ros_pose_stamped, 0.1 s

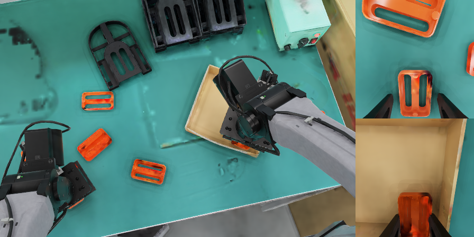R 269 -153 35, 15 -8 -99, -54 -84 -2, 39. L 224 230 19, 14 6 -99, 41 -91 0, 63. Camera 81 31 822, 30 -6 -95, -21 -98 0
right_pose: {position: {x: 0.2687, y: -0.1529, z: 0.0351}, orientation: {x: 0.955, y: -0.284, z: 0.083, w: 0.016}}
right_gripper: {position: 0.0393}
left_pose: {position: {x: 0.2245, y: 0.2301, z: 0.0187}, orientation: {x: -0.975, y: -0.208, z: -0.074, w: 0.017}}
left_gripper: {position: 0.0628}

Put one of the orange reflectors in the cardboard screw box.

right_pose: {position: {x: 0.2638, y: -0.1536, z: 0.0269}, orientation: {x: 0.955, y: -0.287, z: 0.073, w: 0.024}}
right_gripper: {position: 0.0284}
left_pose: {position: {x: 0.2257, y: 0.2310, z: 0.0196}, orientation: {x: -0.974, y: -0.213, z: -0.077, w: 0.017}}
left_gripper: {position: 0.0617}
